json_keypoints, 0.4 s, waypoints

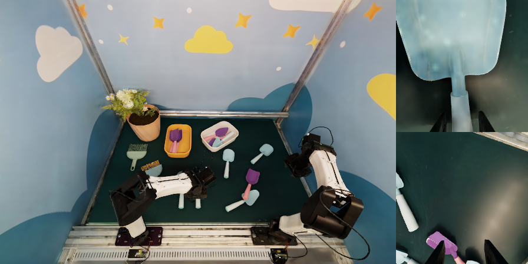R 263 -422 146, 17 -7 -98, -93 -35 -14, 44. L 188 42 19, 17 -13 -98, -3 -99 13, 34. Camera -116 70 872, 65 -3 -76, 0 -100 3
{"right": {"points": [242.7, -413.6, 264.0, 293.1, -411.2, 150.5, 233.8, -433.6, 141.8]}, "left": {"points": [167.7, 58.1, 136.3, 187.2, 15.9, 22.5, 188.7, 68.9, 15.7]}}

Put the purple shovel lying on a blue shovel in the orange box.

{"right": {"points": [242.6, -413.7, 264.0, 293.0, -411.0, 150.6, 234.0, -433.5, 141.8]}, "left": {"points": [168.6, 58.4, 151.1, 189.1, 15.1, 37.7, 190.4, 69.8, 30.5]}}
